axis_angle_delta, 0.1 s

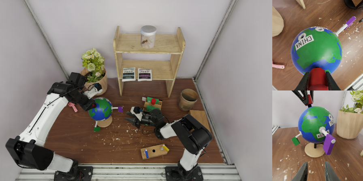R 286 12 139, 28 95 -11, 96 -28 1, 28. L 308 206 236, 30 -26 -92, -71 -71 -3, 30. Camera -125 -42 883, 64 0 -77, 0 -100 0

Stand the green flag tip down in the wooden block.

right position: -0.3 -0.4 0.4; rotation: -0.21 -0.98 -0.03 17.0; gripper: 3.0
left position: 0.0 -0.3 0.1; rotation: -0.29 0.18 0.94 15.4; gripper: 1.4
